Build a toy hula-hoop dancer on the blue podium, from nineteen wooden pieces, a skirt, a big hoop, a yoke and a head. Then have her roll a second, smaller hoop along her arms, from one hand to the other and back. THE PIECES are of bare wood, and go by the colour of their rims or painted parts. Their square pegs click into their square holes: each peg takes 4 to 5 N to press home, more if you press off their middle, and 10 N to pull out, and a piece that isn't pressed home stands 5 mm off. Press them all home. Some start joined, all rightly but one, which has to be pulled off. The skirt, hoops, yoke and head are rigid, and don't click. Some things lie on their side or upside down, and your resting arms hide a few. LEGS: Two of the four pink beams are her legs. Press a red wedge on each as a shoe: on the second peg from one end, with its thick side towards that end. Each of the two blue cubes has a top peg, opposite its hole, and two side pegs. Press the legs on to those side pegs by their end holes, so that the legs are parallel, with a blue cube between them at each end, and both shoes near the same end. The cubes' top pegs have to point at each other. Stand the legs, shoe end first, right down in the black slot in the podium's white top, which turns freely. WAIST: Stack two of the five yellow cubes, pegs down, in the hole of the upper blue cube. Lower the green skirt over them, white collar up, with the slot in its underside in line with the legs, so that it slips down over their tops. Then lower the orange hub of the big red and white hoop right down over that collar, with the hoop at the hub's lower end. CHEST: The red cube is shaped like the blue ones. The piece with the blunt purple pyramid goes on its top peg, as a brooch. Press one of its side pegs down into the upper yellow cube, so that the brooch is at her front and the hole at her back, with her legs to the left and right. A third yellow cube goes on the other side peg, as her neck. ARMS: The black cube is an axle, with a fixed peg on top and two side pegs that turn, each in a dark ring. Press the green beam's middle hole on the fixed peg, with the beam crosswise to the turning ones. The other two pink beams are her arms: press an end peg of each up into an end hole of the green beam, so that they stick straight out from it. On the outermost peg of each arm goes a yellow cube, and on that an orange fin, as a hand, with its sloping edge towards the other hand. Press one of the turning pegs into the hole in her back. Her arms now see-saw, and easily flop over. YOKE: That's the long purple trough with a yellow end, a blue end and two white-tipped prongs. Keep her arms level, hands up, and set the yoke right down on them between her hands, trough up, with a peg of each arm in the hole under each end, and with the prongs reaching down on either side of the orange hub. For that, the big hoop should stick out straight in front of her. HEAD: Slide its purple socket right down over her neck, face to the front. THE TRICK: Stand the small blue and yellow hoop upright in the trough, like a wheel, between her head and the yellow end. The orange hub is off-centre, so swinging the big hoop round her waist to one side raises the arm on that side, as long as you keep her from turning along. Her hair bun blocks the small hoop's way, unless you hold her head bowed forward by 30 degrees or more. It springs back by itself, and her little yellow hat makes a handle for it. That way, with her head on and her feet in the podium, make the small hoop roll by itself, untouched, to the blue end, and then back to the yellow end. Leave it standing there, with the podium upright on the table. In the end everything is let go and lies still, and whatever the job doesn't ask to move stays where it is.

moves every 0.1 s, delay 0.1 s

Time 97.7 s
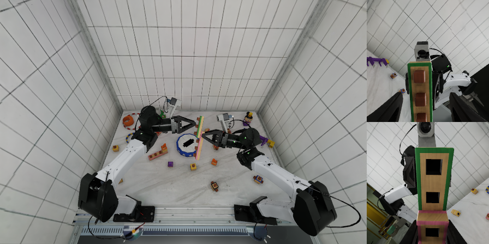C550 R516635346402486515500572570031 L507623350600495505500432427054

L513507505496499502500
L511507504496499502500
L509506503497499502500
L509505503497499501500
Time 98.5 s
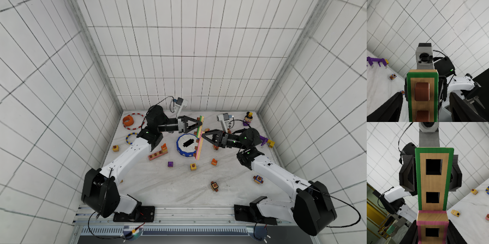C550 R516635346402486515500571570031 L513624351600496505501431428054

L501502502
L501503502
L501504502
L501504501
L501504501
L501504501
L501504501
L501504501
L501504501
L501504501
L501503500
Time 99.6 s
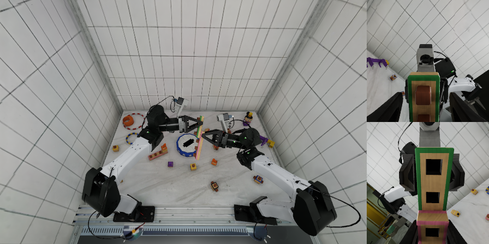C550 R516635346402486515500571570031 L514623352600496506502431428054

L500503500
L500502500
L500503500
L500502500
L500503500
L500502500
L500503500
L500503500
L500503500
L500503500499500501460
L500503500499500501460
L500502500499500501464
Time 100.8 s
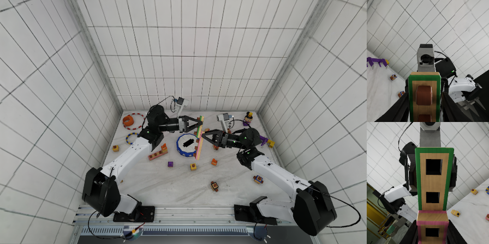C550 R516635346402486515500571570030 L514624352600497506502430428033

L500502499499501501470
L500502499499501501470
L500502499499501501470
L500502499
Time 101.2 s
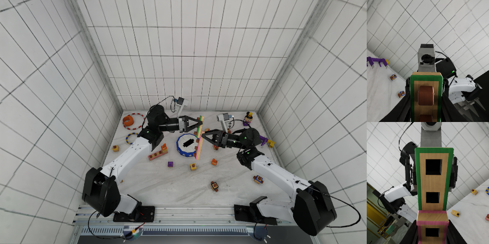C550 R516635346402486514500571571030 L514624352600497506502430428031

L500502499
L500502499
L500502499
L500502500
L500502500
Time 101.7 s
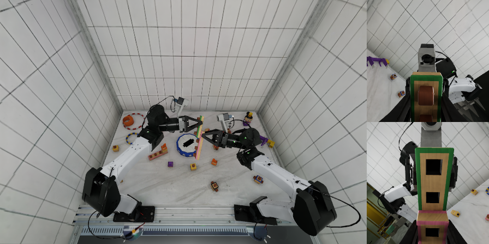C550 R516635346402486514500571571031 L514624352600497506502430429031

L500502500
L500502500
L500502500
R499501500499500500514 L500502500
R498501499500500500513 L500502500
R498501499500500500512 L500502500
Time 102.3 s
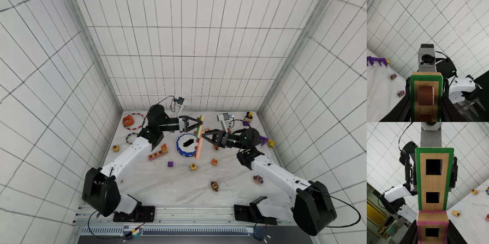C550 R516635346402486515500571570037 L514624352600498506503430429031

R499501499
L499497498
L499496498
L499496498
L499496498
L499496499
L499496499
L499496499
L499496498
L499496498
L499496498
L499496499
R500501500500500500520 L499496499
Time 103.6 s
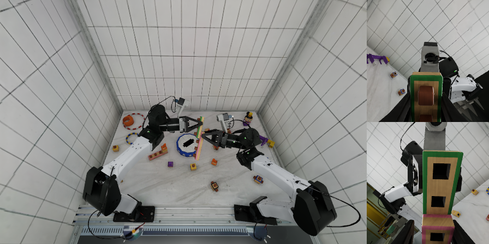C550 R516635346402485514500571570042 L514625352600499506503429430031

R500501500500500500520 L499496499
R505502500500500500511 L499496499
R510502500 L499496499
R517504499 L499496499
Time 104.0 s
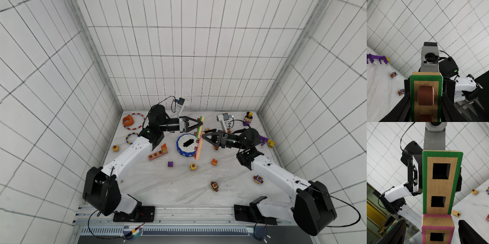C550 R516635346402485515500571570062 L514625352600498506503429430031

R522505497 L499497498
R523504494 L500497498
R522501491 L500498499
R517500490 L493504502502496501490
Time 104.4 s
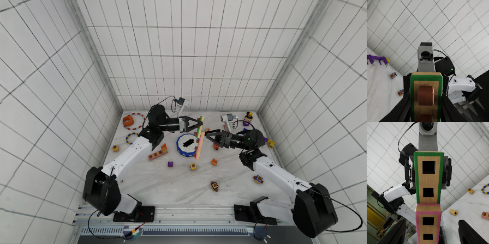C550 R521637347402486517502572570062 L514625352600498505502429429031

R513501491 L487511506504492503490
R508501492 L479522508506488507490
R506501493 L472533512506484511490
R504501494 L469541515505482514490
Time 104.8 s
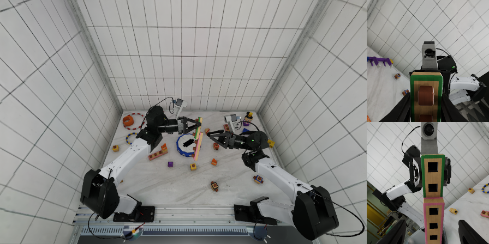C550 R525637346402485516500571570062 L512626352600500510507434426031

R504501495 L468546515505482517490
R504501496 L475541512503485515490
R504501496 L473543512503486516490
R504501496 L471545511503487517490
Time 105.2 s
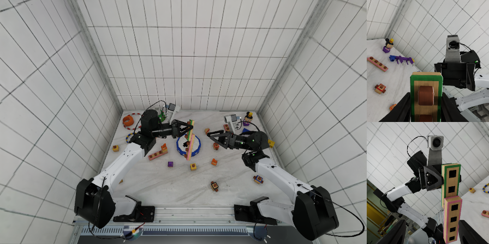C550 R525636346402485515500571570062 L504635355596510525526441423031

R504501496 L473541510502488516490
R504501496 L472542508502489517490
R503501497 L470543506502490519490
R502501498 L472540505501491517490
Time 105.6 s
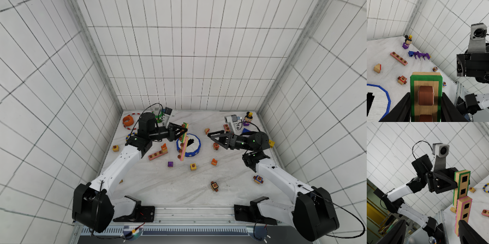C550 R525636345402485515500571570062 L497644358591522535542450424031

L470543505500491519490
L469545503500492521490
L472542502499493519490
L469544501499494520490
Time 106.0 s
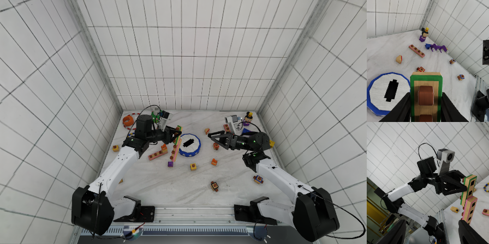C550 R525637345402485514499571570062 L489653360583534543555461426031

L467546500498495521490
L470541499498496519490
L469543498497498521490
L467546497496499522490
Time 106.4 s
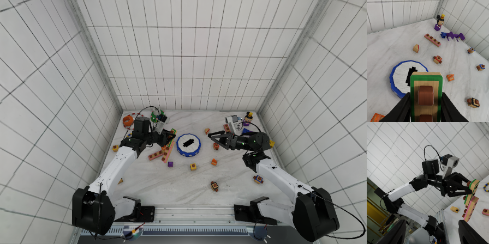C550 R526637345402485514499571570062 L482662362574547548564473428031

L471543497495499520490
L469545496494500521490
L468547495493501522490
L470542495493501519490
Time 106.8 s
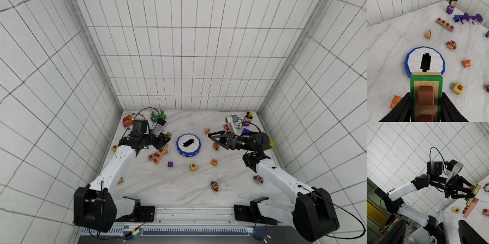C550 R526637345402485514499571570062 L474670362565559548568485428031

L469543494492502520490
L467543493491504521490
L471537493492504518490
L469537492491506519490
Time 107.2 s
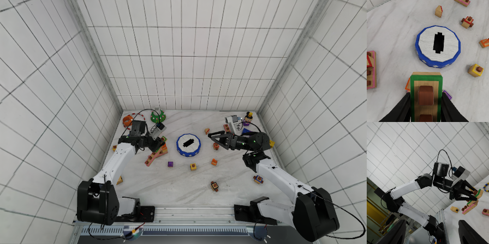C550 R526637345402485514499571570062 L466681362554572544568494427031

L468536491491507520490
L472530492491506517490
L470533490489508517490
L468534488488510518490
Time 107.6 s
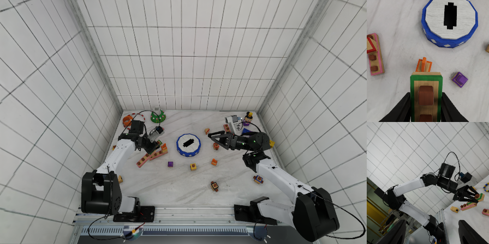C550 R526637345402485514499571570062 L458689362543582537564501423031

L473528489489508515490
L471532486487510515490
L472531484487511514490
L475527486488509512490
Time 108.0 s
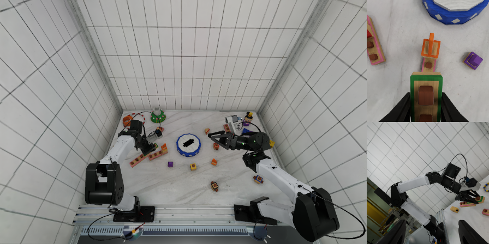C550 R526637345402485514499571570062 L451696362535589530557505418031

L478527484488508510490
L482524484488507509490
L483523486489506508490
L486520486489505506490
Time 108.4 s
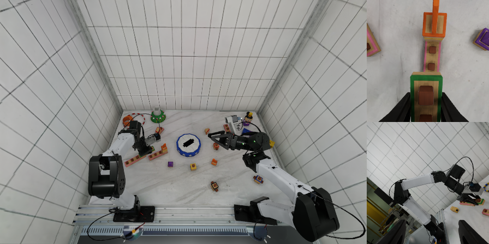C550 R526637345402485514499571570062 L444703362527594521549505413031

L489517486491503504490
L491516487492502503490
L493516487492501503490
L493518485491501502490
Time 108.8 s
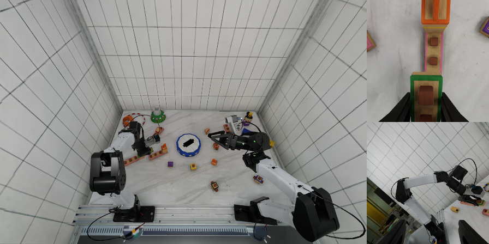C550 R526637345402485514499571570062 L442706362525595518545505411031

L494518485491500502490
L494518484491500502490
L495519484491500501490
L496518483491499501490
